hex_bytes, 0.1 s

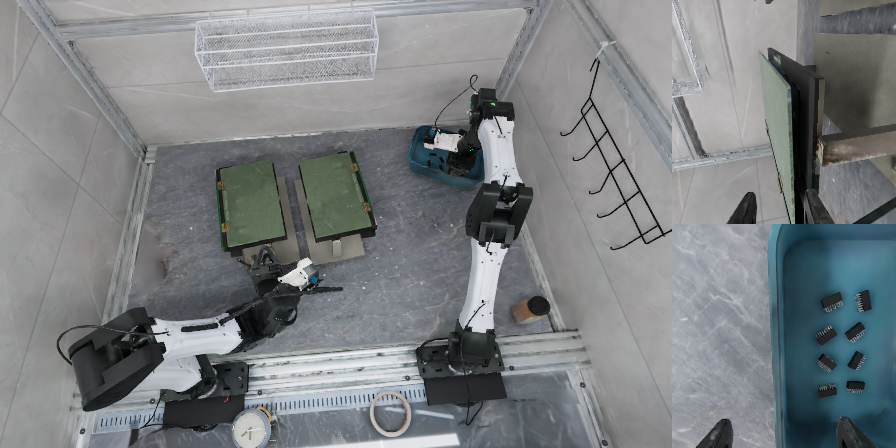R 318 858 652, -15 97 19, 36 -13 92, 55. L -182 827 360, -20 20 96, 0 98 -20, 27. Camera 973, -1 88 47, 100 1 0

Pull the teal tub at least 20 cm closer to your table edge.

7FD7FA80280A7F8801632800800800800800800B50
